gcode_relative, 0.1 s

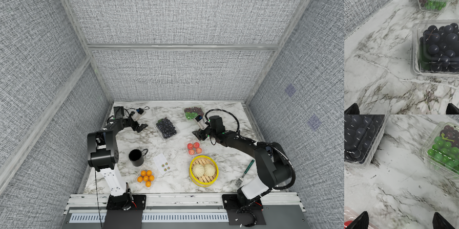R 391 -100 112, 58 51 -64, 70 -72 6, 70. L 461 261 114, 53 -63 -57, -80 -59 -10, 91. Camera -114 69 889, 63 -1 -77, -1 -100 0

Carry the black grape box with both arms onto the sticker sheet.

T1 G91 G1 X0.6 Y11.3 Z-3.6 A-0.1 B0.8 C2.7 S69.4
T2 G91 G1 X3.6 Y-2.1 Z-3.6 A1.1 B1.1 C-3.3 S91.0
